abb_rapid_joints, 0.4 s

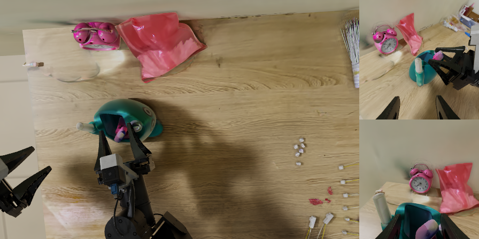R joints 53 132 80 41 37 7, 326 259 128, 86 49 -15, 50 -87 -1, 54. L joints 45 91 65 -77 61 88, 247 380 181, 70 -54 -47, -48 -84 24, 48. Camera 480 134 809, -14 2 -99, 24 -97 -5
T_ROB_R: MoveAbsJ [52.6,131.5,80.0,40.7,36.8,6.8], vmax, fine, tool0;
T_ROB_R: g_MoveTo 54.5;
T_ROB_L: MoveAbsJ [44.7,90.5,64.7,-76.6,61.1,88.1], vmax, fine, tool0;
T_ROB_L: g_MoveTo 48.4;

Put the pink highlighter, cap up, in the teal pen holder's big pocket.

T_ROB_R: MoveAbsJ [56.0,117.7,69.1,38.7,39.8,7.2], vmax, fine, tool0;
T_ROB_L: g_MoveTo 48.5;
